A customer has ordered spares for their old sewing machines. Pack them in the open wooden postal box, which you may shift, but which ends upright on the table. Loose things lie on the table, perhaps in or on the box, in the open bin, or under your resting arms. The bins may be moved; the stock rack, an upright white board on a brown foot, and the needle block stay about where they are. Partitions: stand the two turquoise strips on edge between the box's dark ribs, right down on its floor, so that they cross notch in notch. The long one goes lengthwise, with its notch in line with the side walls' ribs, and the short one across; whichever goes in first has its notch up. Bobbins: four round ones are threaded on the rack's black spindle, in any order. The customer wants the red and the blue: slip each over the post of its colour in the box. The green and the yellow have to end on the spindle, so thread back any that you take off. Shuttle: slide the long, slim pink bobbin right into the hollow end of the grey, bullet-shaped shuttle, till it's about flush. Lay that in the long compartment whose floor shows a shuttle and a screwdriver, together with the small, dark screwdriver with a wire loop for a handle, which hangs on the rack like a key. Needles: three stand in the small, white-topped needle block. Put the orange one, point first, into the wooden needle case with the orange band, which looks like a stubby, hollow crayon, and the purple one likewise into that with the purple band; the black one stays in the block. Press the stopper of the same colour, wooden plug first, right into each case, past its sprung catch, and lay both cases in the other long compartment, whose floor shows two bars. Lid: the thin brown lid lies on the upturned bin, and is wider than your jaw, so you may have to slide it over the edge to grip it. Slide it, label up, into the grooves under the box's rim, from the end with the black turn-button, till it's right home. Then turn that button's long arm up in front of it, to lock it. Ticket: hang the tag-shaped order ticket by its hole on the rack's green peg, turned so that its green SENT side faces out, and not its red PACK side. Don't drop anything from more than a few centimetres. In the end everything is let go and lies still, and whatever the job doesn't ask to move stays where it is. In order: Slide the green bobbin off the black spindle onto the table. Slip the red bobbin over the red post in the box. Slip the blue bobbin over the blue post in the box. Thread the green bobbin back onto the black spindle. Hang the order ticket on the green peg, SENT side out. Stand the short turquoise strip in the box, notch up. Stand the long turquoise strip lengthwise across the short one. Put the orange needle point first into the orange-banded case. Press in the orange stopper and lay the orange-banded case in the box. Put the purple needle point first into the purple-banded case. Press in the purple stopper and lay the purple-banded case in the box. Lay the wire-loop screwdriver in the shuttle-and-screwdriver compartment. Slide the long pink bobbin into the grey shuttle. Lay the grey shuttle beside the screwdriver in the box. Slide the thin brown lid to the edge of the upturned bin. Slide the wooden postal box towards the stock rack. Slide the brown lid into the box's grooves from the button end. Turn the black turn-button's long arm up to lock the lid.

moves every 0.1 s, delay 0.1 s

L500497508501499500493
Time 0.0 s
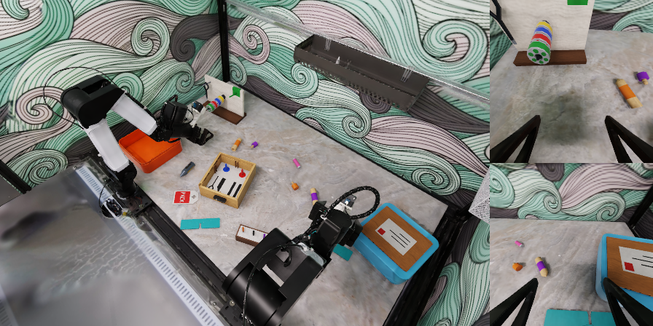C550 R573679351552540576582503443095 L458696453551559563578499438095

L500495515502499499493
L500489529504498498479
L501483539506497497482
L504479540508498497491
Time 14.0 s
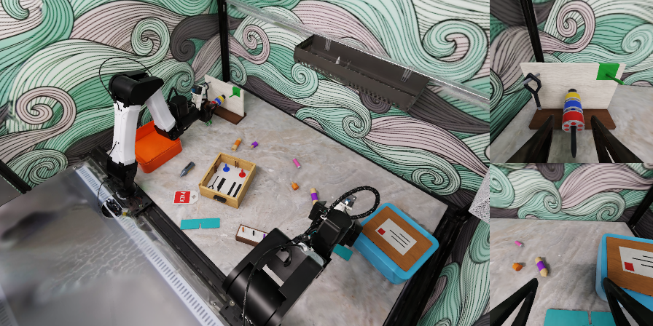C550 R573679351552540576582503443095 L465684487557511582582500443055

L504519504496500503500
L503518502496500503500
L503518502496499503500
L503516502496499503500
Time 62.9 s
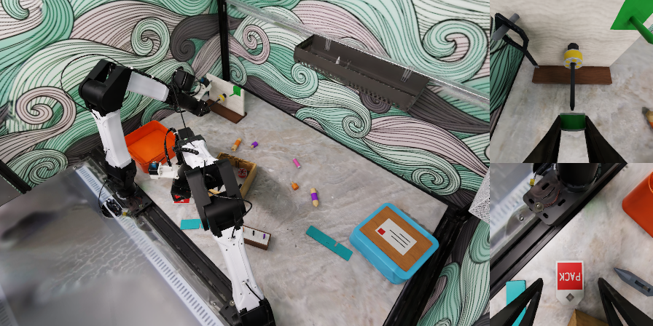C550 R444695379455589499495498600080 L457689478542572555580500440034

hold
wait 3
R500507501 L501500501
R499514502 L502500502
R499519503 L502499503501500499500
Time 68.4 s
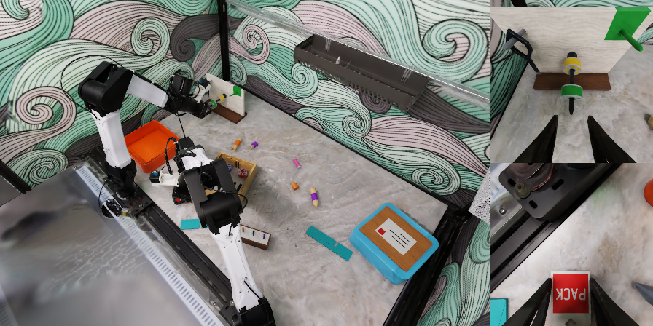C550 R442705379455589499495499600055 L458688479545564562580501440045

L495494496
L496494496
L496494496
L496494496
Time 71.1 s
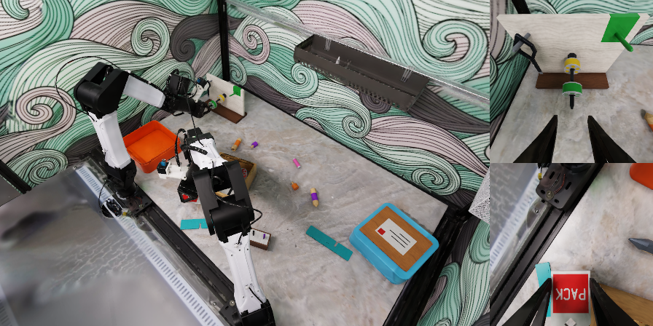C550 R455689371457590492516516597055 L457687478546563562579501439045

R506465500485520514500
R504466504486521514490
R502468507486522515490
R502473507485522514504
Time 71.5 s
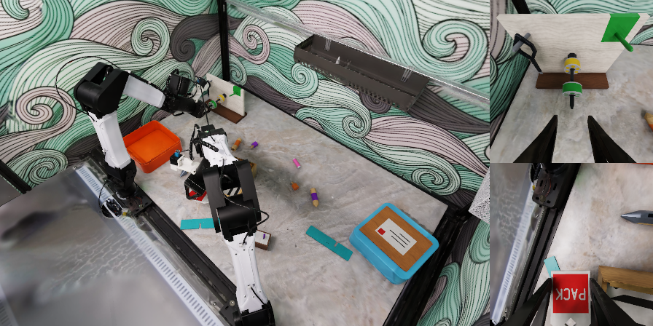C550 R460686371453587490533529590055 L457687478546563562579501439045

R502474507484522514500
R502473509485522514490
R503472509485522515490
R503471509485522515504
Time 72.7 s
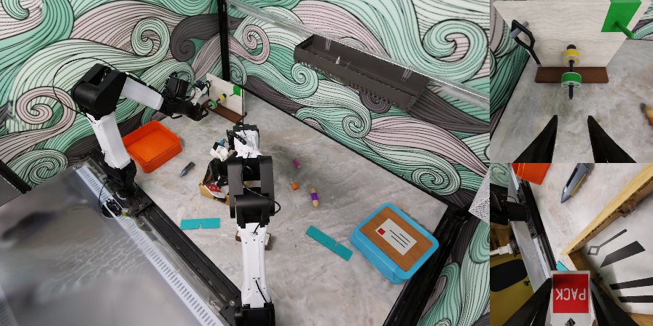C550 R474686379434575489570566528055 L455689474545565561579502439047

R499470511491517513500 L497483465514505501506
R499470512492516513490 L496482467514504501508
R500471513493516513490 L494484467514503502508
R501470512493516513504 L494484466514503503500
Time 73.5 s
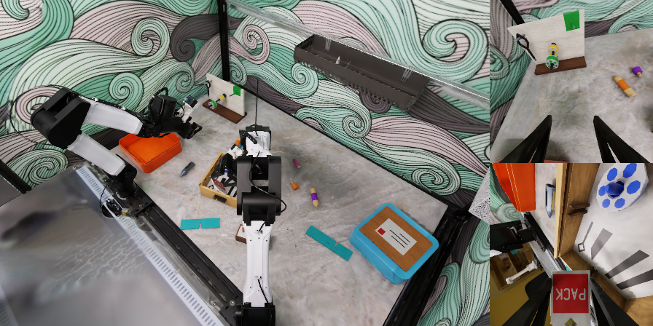C550 R479686382428569493569572490055 L451683448549554568572518433062

R503470515495516512500 L496491461513502505500
R503471516495516512490 L497493463513501506500
R502470517496516512490 L498497463512501507500
R500470522496515512504 L497498464512500508516
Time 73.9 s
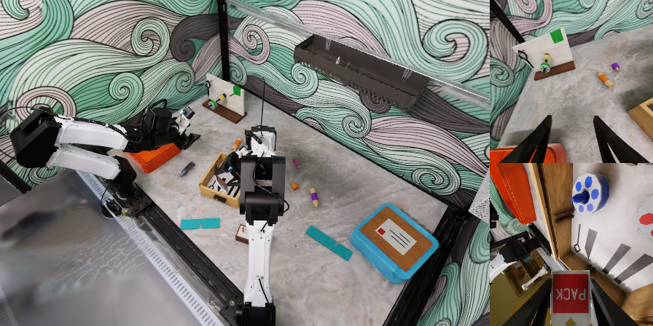C550 R482685385425567497564571471055 L453679433555544571565529430062

R498469528496515512500 L496497465513499508516
R497469532496515512490 L496496466513498507508
R495468524498512511490 L493499481509495506500
R493466525498511511504 L494498483510493505500
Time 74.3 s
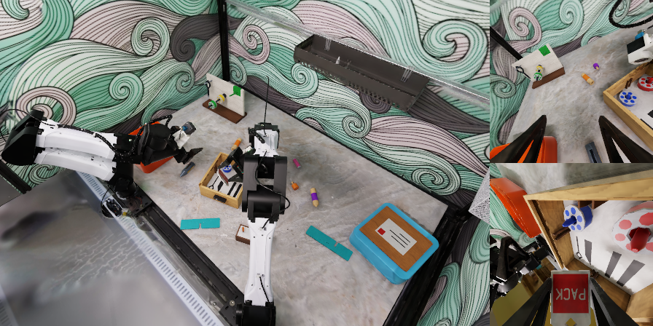C550 R483685391424565502558569456055 L457675419561537570556541428077

R491465529499510511500 L497496481511494504500
R489465536498511511490 L504493468513498504500
R489467524499508511490 L501492481510496502500
R489468515499506510504 L504488487510494500500
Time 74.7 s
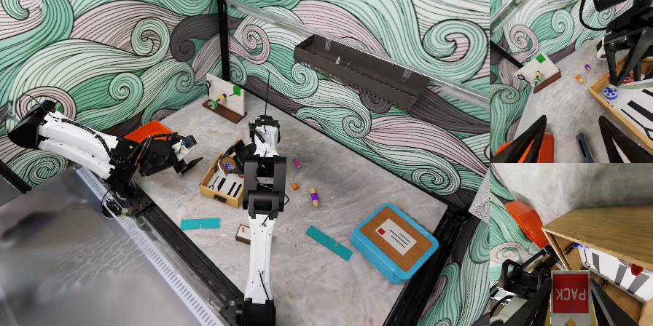C550 R483684400424564507552568449055 L458676410562534570551550430077

R490467510500504510500 L510483488510495498500
R490465513502503510490 L519481478510499498500
R489466513502503510490 L523480475510501497500
R489468508503502510504 L516480485507498495500
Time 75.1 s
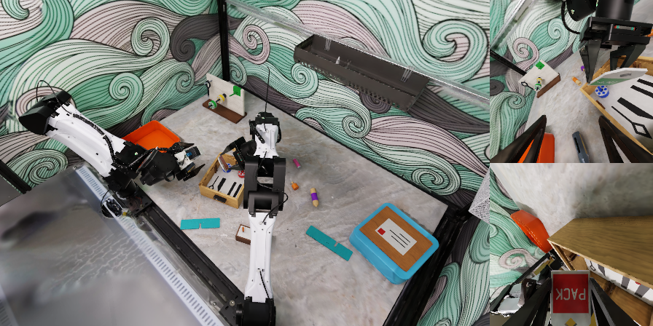C550 R483684403423564509548566442055 L461675404562530572546560435077

R489468504503501509500 L516482487506498495500
R489468502505499509490 L515483487507499496500
R489468502506499509490 L517485485507500498500
R489468503506499509504 L516486486507500498500
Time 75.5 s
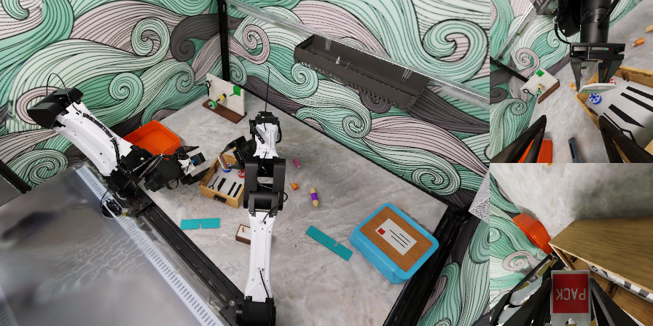C550 R483684404423563509546565439055 L466673399564526572545563437077

R489468503506498508500 L514486489506499498500
R490469502506498507490 L512487490506499498500
R492472502506499506490 L508489493505499498500
R495480500504499505504 L507490494505499499500
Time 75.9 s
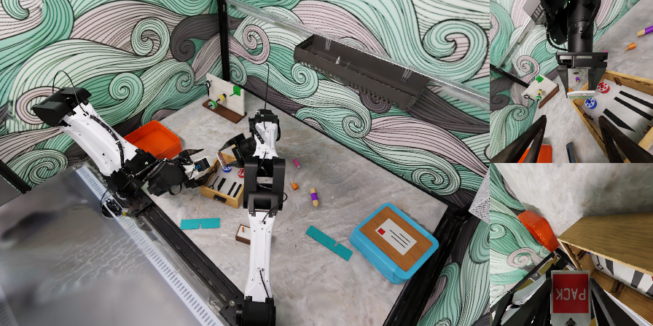C550 R481681405420560510544568441055 L470672395566524571543566438077

R497484499503499503500 L507491494505499499500
R499488499502500501490 L508492492505499500500
R500493500 L509492492505499500500
R501497500501500499504 L508492493505499500500
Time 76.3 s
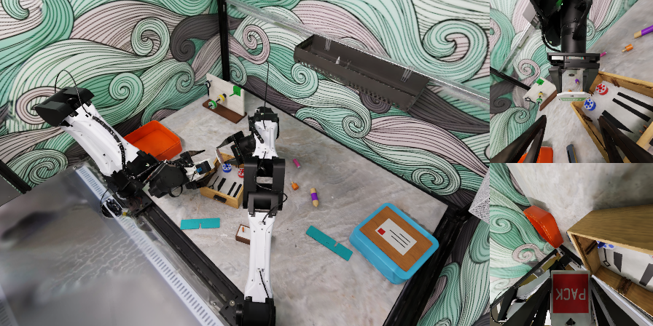C550 R480676405418557510542571443055 L472671394567522571541569440077

L506493496504498499500
R501504500500500499490 L504493497503498499500
R501504500 L503493498502498499500
R501504500500500499504 L503493498502498499500
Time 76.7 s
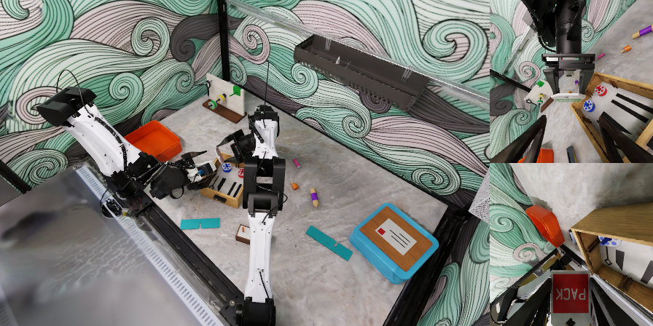C550 R480675405418556511542571443055 L473671393567521571540570441077

R501503500 L503494498502498499500
R501503500500500499490 L502496499
R501502501
R501502501500500499504
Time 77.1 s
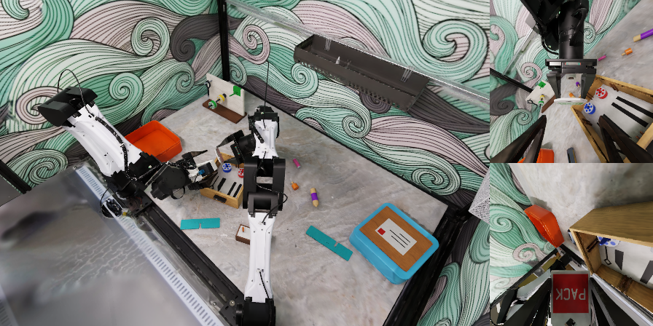C550 R480676404418557510542571443055 L473669393567520572542570442077

R501502501
R501502501500500499490
R501502501
R501501501500500499504
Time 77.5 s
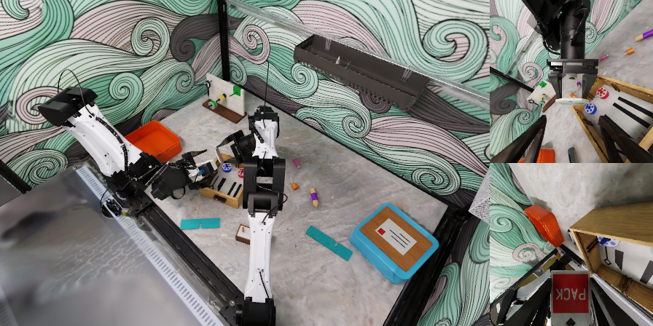C550 R480676404418557510542571443055 L473669393566519573542570443077

hold
R501501501500500500490
hold
hold
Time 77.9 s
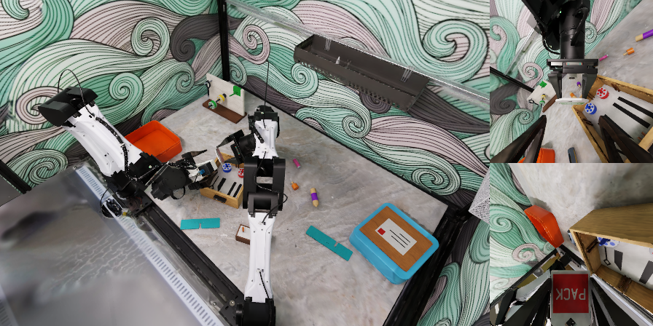C550 R480676405419557511542571444055 L473669393566519573542570443077

R500502500499500500504
R500502500
R500503500499500500490
R500505499
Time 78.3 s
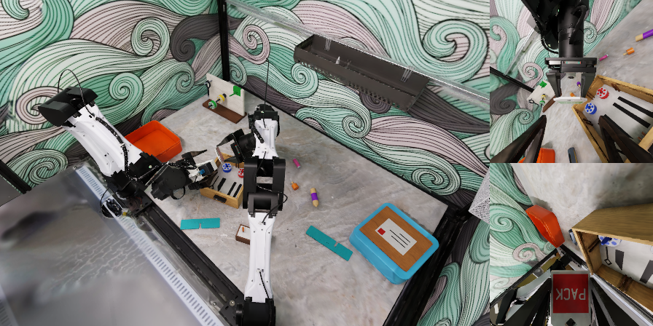C550 R480675405419557511542571444055 L473669393566519573542570443077

R500506499
R500506499499500500504
R500506499 L504500504499500499500
R500506499499500500490 L509499509498501498500
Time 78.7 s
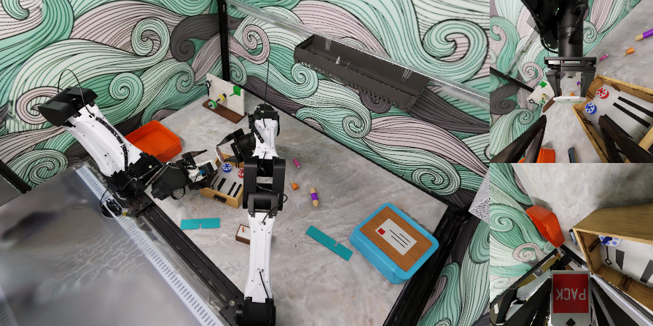C550 R480675405419557511542571444055 L473669393566519573542571443077

R500505499 L512499511498501497500
R500504500 L512500513498502497500
R500502501500500500504 L509501507499503498500
L507503506499503499500
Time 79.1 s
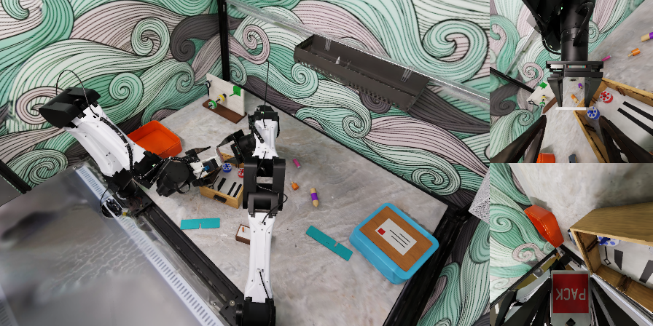C550 R480675404419557511542571443055 L477668397565519573543570443077

R500502500500500500490 L506504505
L506505507
L504505506
R500499500500500500504 L504504506
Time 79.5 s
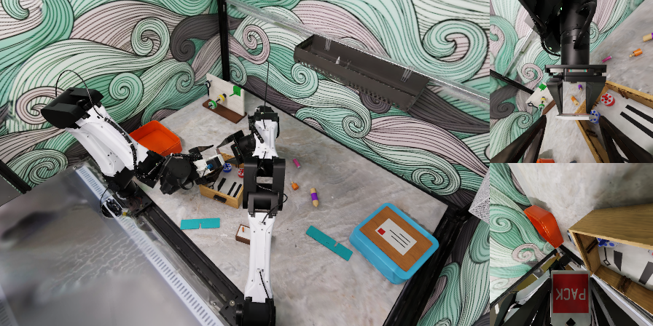C550 R480676405419557510542571443055 L478669398566519573542571443077

L505504506
R500499500500500500490 L504505507499502499500
L503505504
L501503502
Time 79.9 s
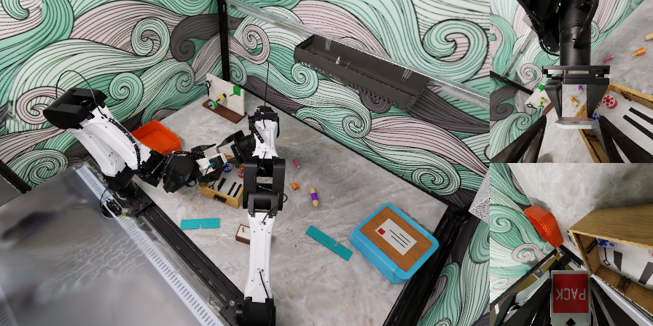C550 R480676405419557510542571443055 L480669400566519573542571443077

R500499500500500500504 L500503501
L499503501
R500499500500500500490 L498504502
L498504502
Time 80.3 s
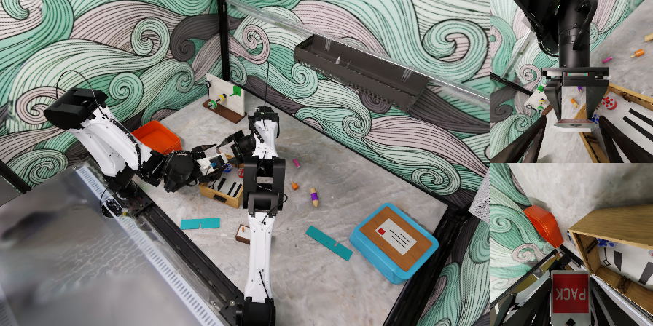C550 R480676405419557510542571443055 L480669400567519572542571443077

L499503502
R500499500500500500504
hold
R500499500500500500490
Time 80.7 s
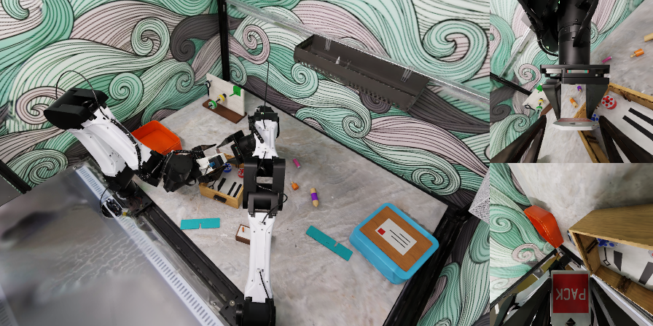C550 R480676405419557510542571443055 L480670400567519571542570442077

hold
L499501500501499501470
R500499501500500500504 L499501500501499501470
L499500500501499501484
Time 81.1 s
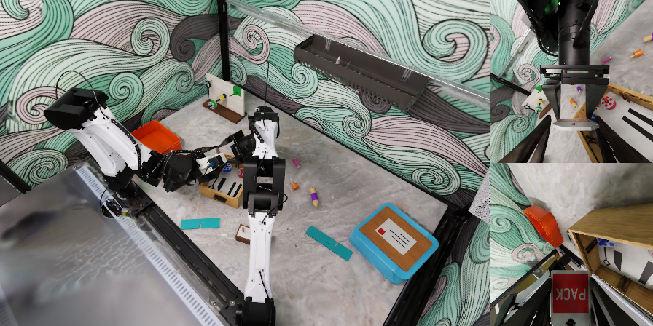C550 R480676404419557510542571443055 L480670400568519571542569441060

R501500500500500500490 L498499501501499500493
L498499501501499500493
L498499501501499500493
R500500500500500500504 L498499501
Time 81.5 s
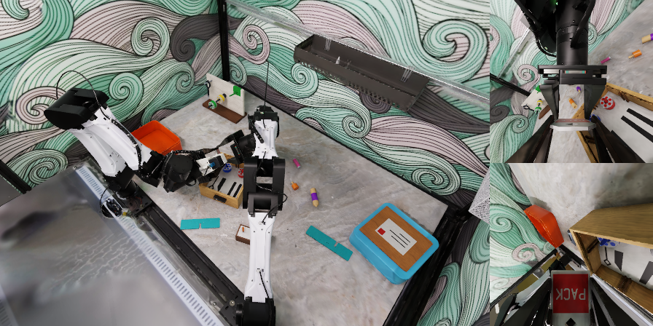C550 R480676405418557510542571443055 L480670400568519571542569441055

hold
R500500500500500500490
L498500501
L498500502
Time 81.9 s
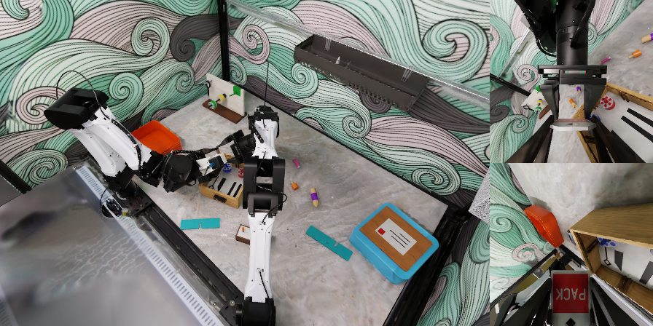C550 R480676405418557510542571444055 L480670400568519571542569441055

R500500500500500500504 L499500502
hold
R500500500500500500490
hold
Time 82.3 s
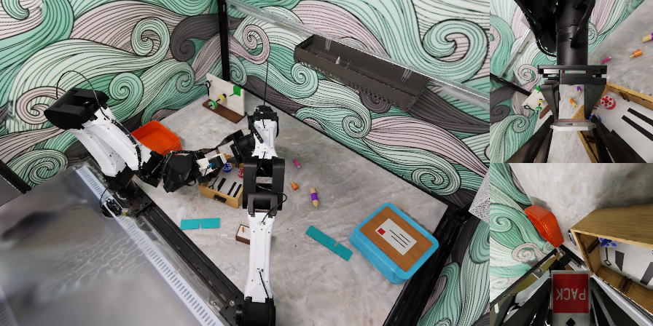C550 R480676405418557510542571444055 L480670400568519571542570442055

R500500500500500500514
R500500499500500500514
R500500500500500500511
L502500498
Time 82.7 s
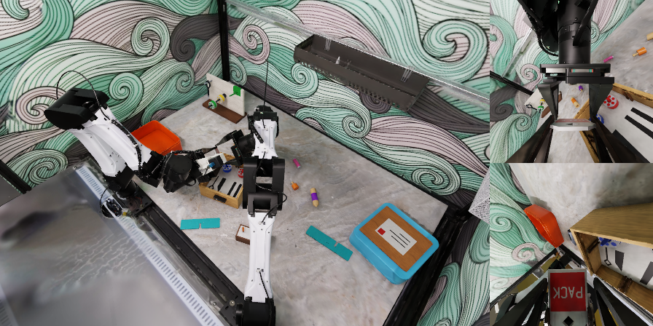C550 R480676405418557510542571444068 L479670401566518573543571444055

L503501497
L503501497
R508496498499500500500 L503501497
R516491497 L503500497
R521487498 L502500498
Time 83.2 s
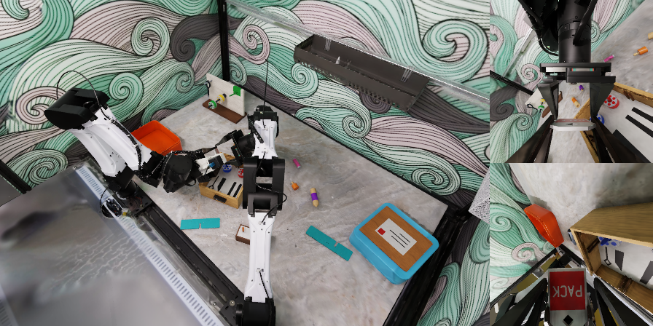C550 R480675404418557510543571444068 L479670401566518573542571444055

R523488498500501500500 L502500498
R515493496 L496502503496500502490
R506499495 L491504508494499504490
R501501496 L481498519488496504490
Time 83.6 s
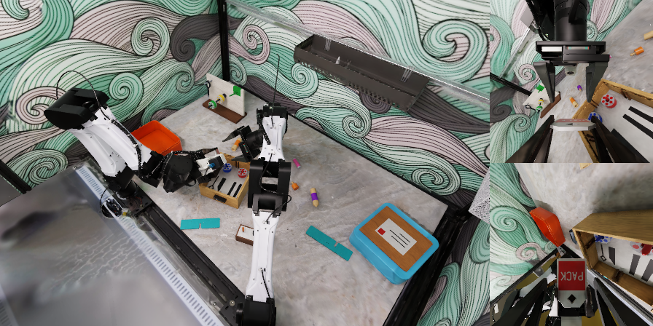C550 R486672405419557512542572444068 L479671401567520572541570442055

L475493527482493502490
L481494520485494502490
L482496520484495502490
L481501523481495504490
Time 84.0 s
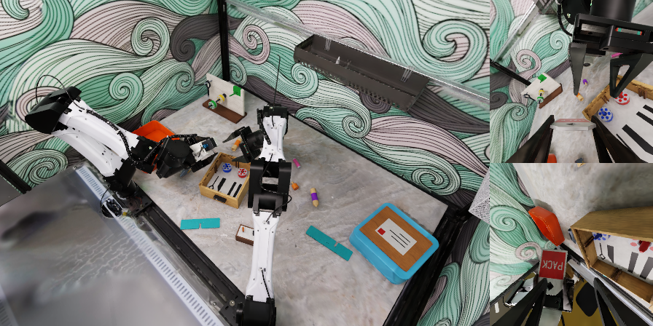C550 R487672404419557511543571444068 L473668408562531572547560435055

L483500520485495503490
L490494523484495500504
L496496525483496500490
L497496525485496500493
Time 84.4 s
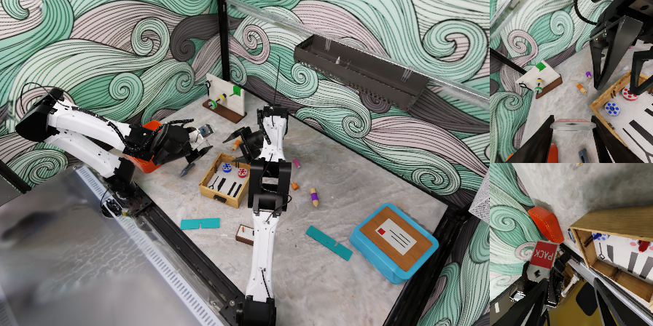C550 R487672404419557511543571444068 L467668418555543572553549430055

R498500499501501498500 L500494527485496498493
R497500498501503496500 L504497528484497499493
R497501497501504495500 L504497529485497499490
R496491492501507491500 L505496532485496498490
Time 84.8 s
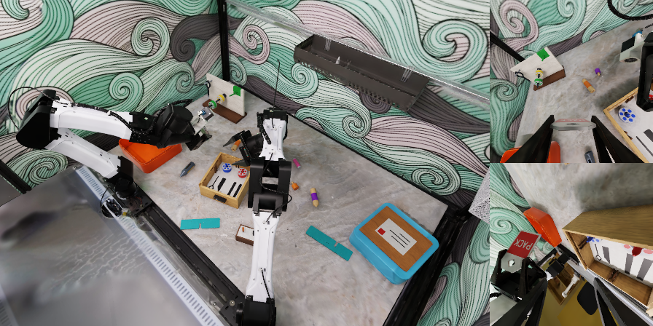C550 R487678402420559508542567439068 L465668430548554569560537430055

R493482489502509488500 L506495531484497498490
R493480487502510488500 L506495531485497498490
R494482488502511487496 L508496532486497498490
R496489488500512487500 L510499532487497498490
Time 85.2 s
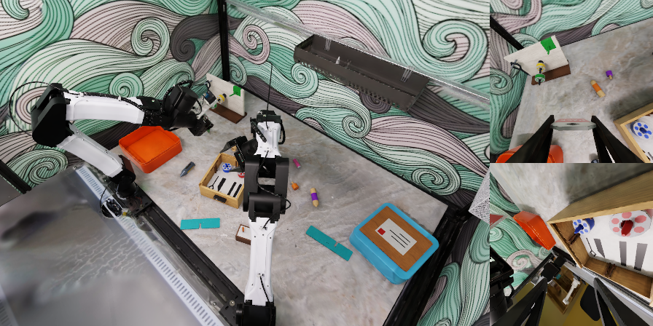C550 R484676396427567511545560434067 L466668441544563564566526429055

R497494485497513487500 L512501536486496498490
R496495483496513487500 L514503537487496498490
R497493483497514487500 L516504537488496498504
R497492482497514487500 L517505536489496498490
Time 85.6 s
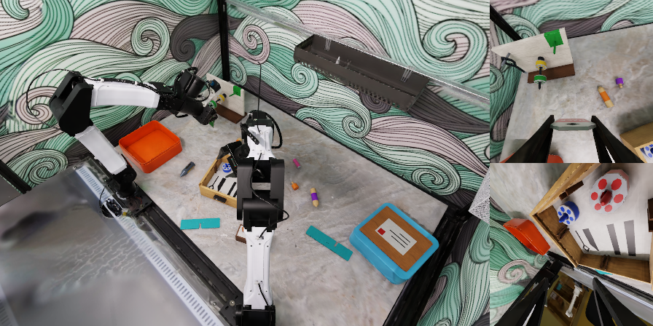C550 R482677390435575512545550426065 L468671453540571558571517431055

R497492482497514486500 L517506536489495498493
R497493483497514486500 L517506537489495498493
R498494483498514487500 L516505535489495499493
R497496478496516485494 L515505533490496499490
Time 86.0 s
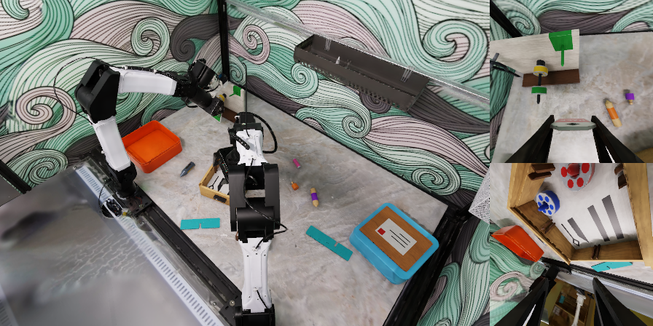C550 R478678382448584512543538418065 L474675467536578552576508436055

R497497474495518484494 L514504530490496499490
R495497472494519482500 L510503522492497499490
R496499470494520482500 L508502515494498499490
R498507469493521481500 L506501509496500500490
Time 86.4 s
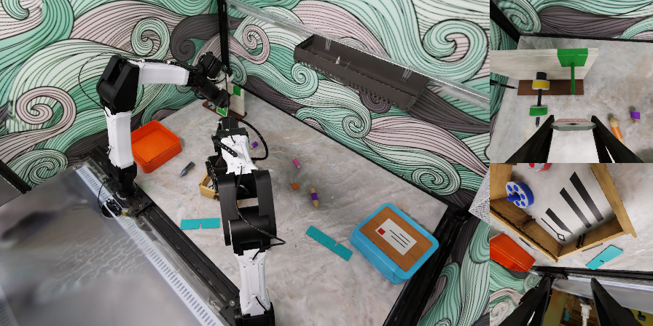C550 R474679373463592510538525411060 L477677476535581547579502439055

R499514466492522481500 L507500508
R500521468493521482500 L508498509
R501521472494520483500 L507498508
R503517478497518485500 L505498507
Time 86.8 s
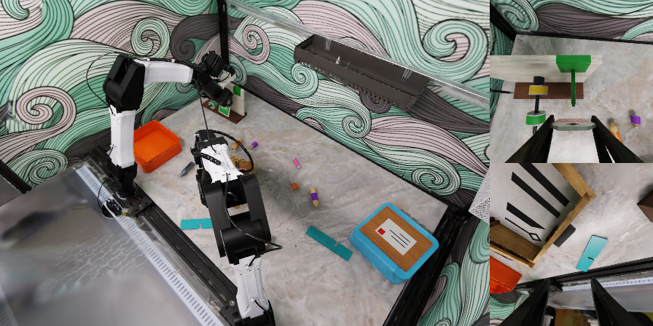C550 R470686362479598503528509404060 L480678479535582546579501438055

R504512485499516488500 L504497507
R505511487499514490500 L504497506
R505509489499512491500 L503497506500500500504
R505509491500510492500 L503497505
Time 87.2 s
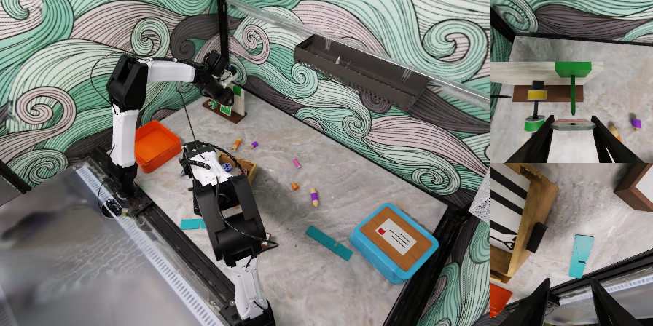C550 R468690358488599502518504402060 L481679480535582546579501439055

R505509491499508493500 L502497504500500500490
R506510491499507493500 L502497504
R506510492499506493500 L501497503
R506512490498506493500 L501496503
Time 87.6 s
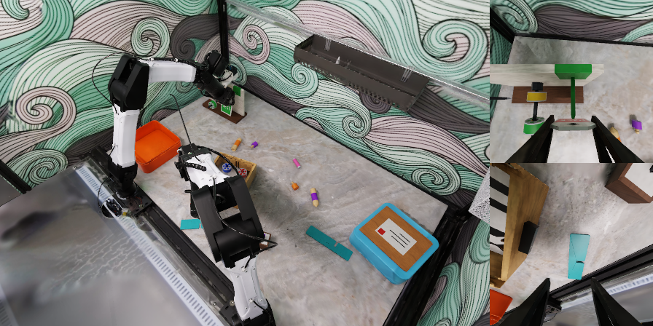C550 R468691356491600502514503401060 L481679481535582545579501439055

R506513489498506493500 L501496503
R507511491498505493500 L501496503
R507508494499504494500 L501497502
R508506496500504495500
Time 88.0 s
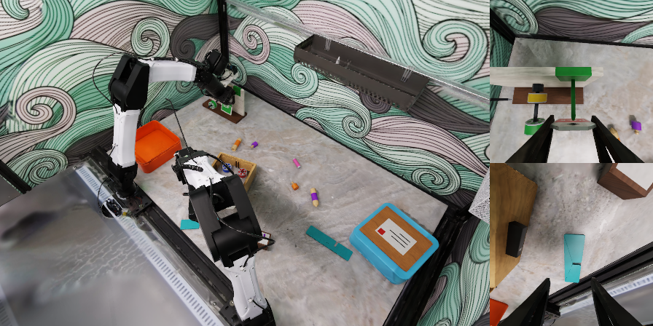C550 R467693355493600500512501401060 L482678481535582546579501439055

R508504496500503495500
R508504496500503495500
R508504496500503496500
R507504496500502496500
